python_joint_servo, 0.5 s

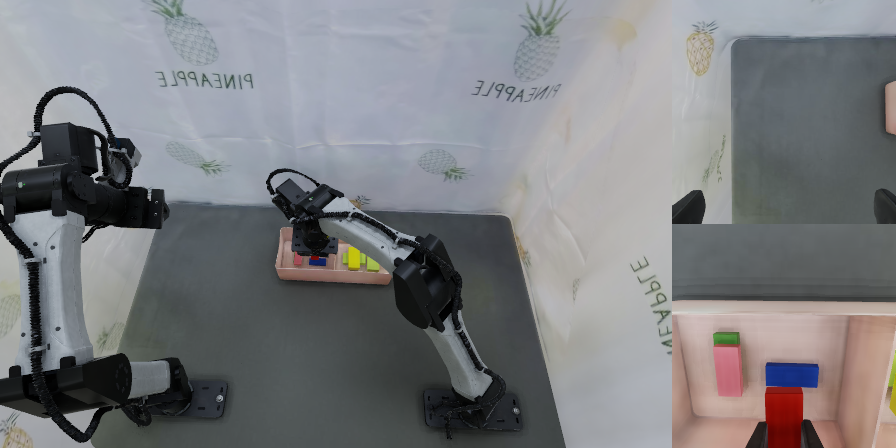R joints 49 131 117 -68 6 49, 329 39 74, 16 4 -99, 0 -100 -4, 18. L joints 13 77 99 -85 6 12, 275 354 307, 46 -1 -89, -1 -100 1, 93. Camera -117 -14 926, 52 1 -85, 4 -100 2
right.servo_j([0.849, 2.295, 2.042, -1.183, 0.097, 0.849])
right.gripper.move(0.018)
left.servo_j([0.218, 1.349, 1.729, -1.479, 0.113, 0.204])
left.gripper.move(0.093)

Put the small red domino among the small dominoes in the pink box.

right.servo_j([0.858, 2.334, 1.966, -1.100, 0.130, 0.867])
right.gripper.move(0.000)
left.gripper.move(0.094)
